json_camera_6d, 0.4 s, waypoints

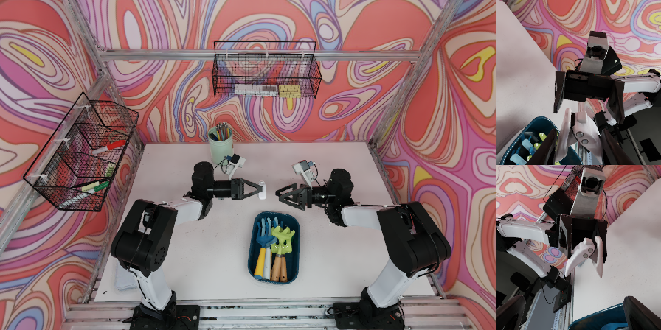R 106 98 795, -100 2 0, 0 -3 100, 96. L 33 79 809, 100 -1 6, 6 -8 -100, 44. Camera 887, 0 -63 -77
{"right": {"position": [0.106, 0.098, 0.795], "rotation": [-0.015, -0.999, -0.028, -0.001, -0.028, 1.000], "gripper": 0.096}, "left": {"position": [0.033, 0.079, 0.809], "rotation": [-0.013, -0.997, 0.075, 0.061, -0.076, -0.995], "gripper": 0.044}}

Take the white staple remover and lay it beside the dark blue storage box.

{"right": {"position": [0.103, 0.095, 0.797], "rotation": [-0.007, -1.000, -0.028, 0.001, -0.028, 1.000], "gripper": 0.096}, "left": {"position": [0.037, 0.070, 0.797], "rotation": [-0.012, -1.000, 0.012, 0.024, -0.012, -1.000], "gripper": 0.038}}
